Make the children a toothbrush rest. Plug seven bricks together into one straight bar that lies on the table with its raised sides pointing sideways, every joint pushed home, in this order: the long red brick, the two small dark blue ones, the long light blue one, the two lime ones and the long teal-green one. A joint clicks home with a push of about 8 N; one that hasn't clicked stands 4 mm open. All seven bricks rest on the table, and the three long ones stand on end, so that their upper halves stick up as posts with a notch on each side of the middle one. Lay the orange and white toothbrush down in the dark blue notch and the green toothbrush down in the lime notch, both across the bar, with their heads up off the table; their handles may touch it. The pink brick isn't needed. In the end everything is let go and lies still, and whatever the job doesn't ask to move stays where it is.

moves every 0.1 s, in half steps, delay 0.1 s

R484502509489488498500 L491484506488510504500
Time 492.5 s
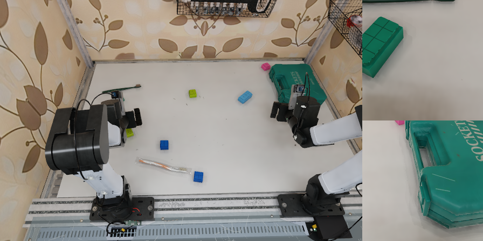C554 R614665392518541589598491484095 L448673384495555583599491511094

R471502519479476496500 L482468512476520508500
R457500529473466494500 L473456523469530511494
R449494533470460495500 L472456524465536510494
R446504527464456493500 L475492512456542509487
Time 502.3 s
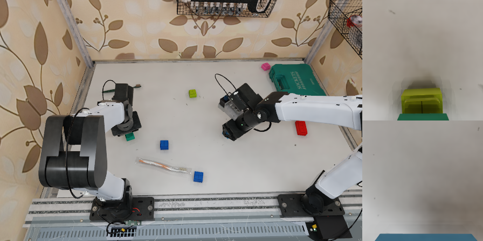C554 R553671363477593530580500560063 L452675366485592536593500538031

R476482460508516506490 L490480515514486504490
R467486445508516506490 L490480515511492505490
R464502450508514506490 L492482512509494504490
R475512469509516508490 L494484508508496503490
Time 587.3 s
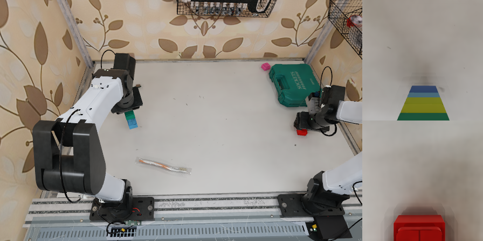C554 R632681376507590543599499486060 L456650373485590540594500535031

R497516491
R497514491
R496508495
R497504501
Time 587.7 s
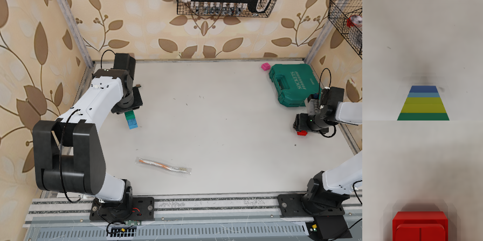C554 R631683375506591542599499486060 L456650373485590540594500535031

hold
hold
hold
hold
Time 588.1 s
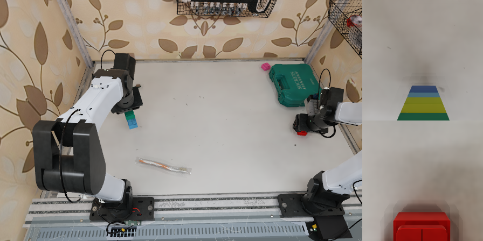C554 R631684375506591542599500486060 L456650373485590540594500535031

R500500500500500500460
R501500498500500500460
R501500498500500500460
R499500497500500500469
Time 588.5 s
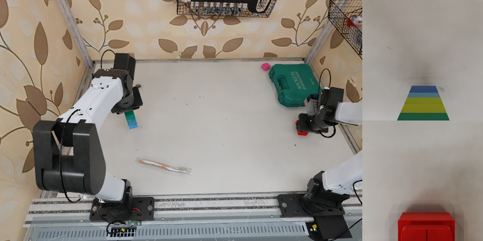C554 R631684375506590542599500486031 L456650373485590540594500535031

R498500499500500500469
R498500499500500500469
R494466498
R488432497500504500490
R469404499
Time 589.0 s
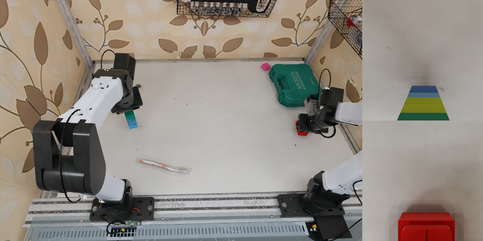C554 R631683374506591541599500487031 L456650373485590540594500535031

R457386507503508499490
R437418504500510500490
R426456492496514499490
R421484486493516500490
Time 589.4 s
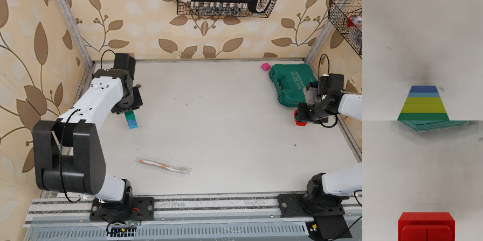C554 R624669377504589545599501488031 L456650373485590540594500535031

R452488490496516499490
R455482499501518498490
R449480505502518497490
R428478510505516496490
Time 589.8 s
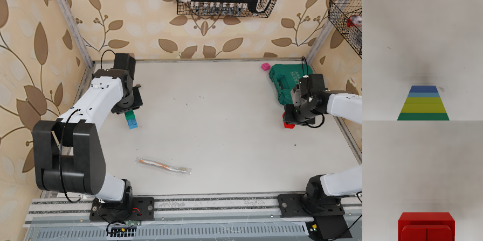C554 R610670374504592540599501487031 L456650373485590540594500535031

R449480512504516498490
R453484512504518498490
R447486511504518498490
R427484512505516496490
